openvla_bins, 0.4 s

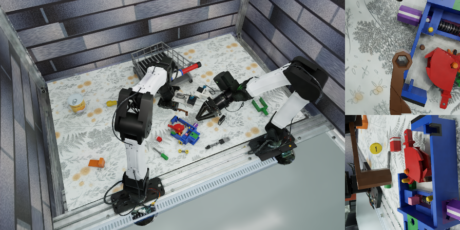R 114 12 1069, -80 59 13, 34 26 90, 20. L 12 -30 1066, 31 52 79, -35 84 -41, 10. Camera 955, 0 -59 -81

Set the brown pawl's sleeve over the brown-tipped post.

128 128 128 128 128 128 53 129 132 139 124 128 131 13
